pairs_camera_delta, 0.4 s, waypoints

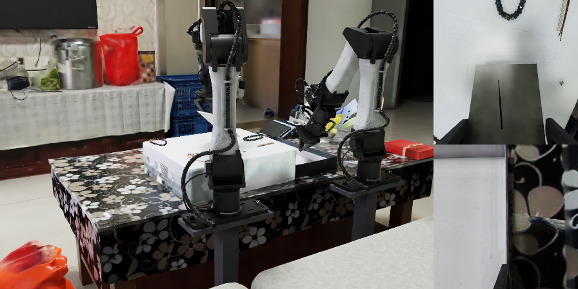R 298 12 1530, -30 68 67, 85 -13 51, 2. L 7 -74 1265, 16 91 38, 70 17 -69, 72. Camera 447, 0 -96 -26

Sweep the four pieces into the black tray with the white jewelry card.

R: position x=+0 y=+1 z=+3 rotation rx=+0.7 ry=+1.1 rz=+0.3 grip=-2 | L: position x=+0 y=+20 z=-51 rotation rx=-2.8 ry=+0.6 rz=+3.0 grip=-17
